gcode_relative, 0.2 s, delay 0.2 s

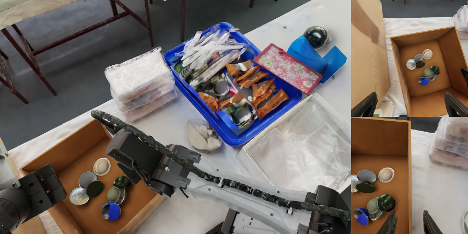R 293 -3 158, 58 14 -80, 24 -97 1, 37. L 273 197 302, 47 -2 -88, -1 -100 2, 93. Camera 60 7 795, 38 -22 -90, -51 -86 0

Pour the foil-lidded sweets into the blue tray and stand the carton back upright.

T1 G91 G1 X2.4 Y0.8 Z-6.9 A0.0 B0.0 C0.0 S37.1
